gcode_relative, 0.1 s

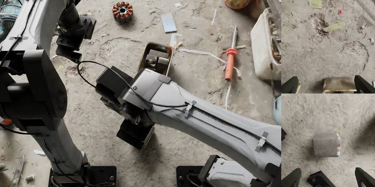R 137 12 132, 1 1 -100, 86 -50 1, 89. L 374 194 147, 0 -1 -100, 96 -28 0, 92. Camera -2 9 724, 36 1 -93, 0 -100 -1

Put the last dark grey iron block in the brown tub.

T1 G91 G1 X0.1 Y-0.2 Z-1.4 A0.0 B0.0 C0.0 S89.7
T2 G91 G1 X-0.3 Y0.5 Z0.1 A0.0 B0.0 C0.0 S92.0
